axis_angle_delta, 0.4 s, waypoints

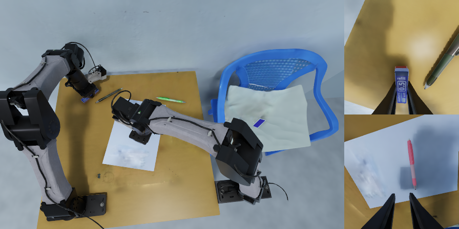R 247 64 60, 9 14 -99, 88 -47 2, 31. L 458 301 12, 0 0 -100, -72 -70 0, 20. Camera 59 -4 729, 36 -8 -93, -9 -99 5

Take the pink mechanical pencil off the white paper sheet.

right position: 4.8 3.3 -1.8; rotation: 0.15 0.04 0.99 10.2; gripper: 3.4
left position: -0.1 0.0 -0.3; rotation: -0.17 0.95 0.25 0.4; gripper: 1.8
